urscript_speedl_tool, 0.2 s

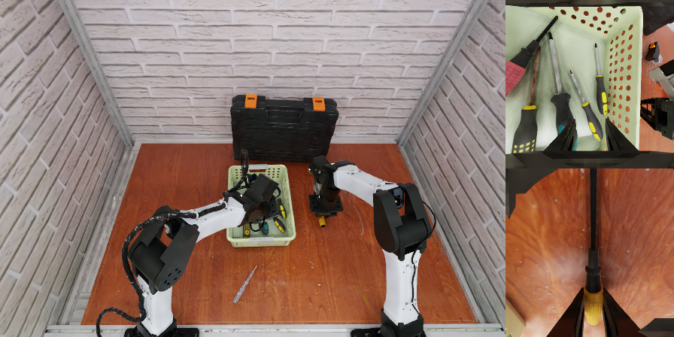R 239 878 507, 0 100 -1, 100 0 5, 22. L 56 821 498, 34 82 47, 90 -43 10, 40. Camera 891, 0 77 64, 100 0 0

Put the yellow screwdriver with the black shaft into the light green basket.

speedl(in_tool([-0.002, -0.008, -0.121, 0.05, 0.09, 0.05]), a=5) # right
rq_move(255) # right
speedl(in_tool([-0.042, -0.014, -0.136, 0.12, -0.24, 0.36]), a=5) # left
rq_move(141) # left
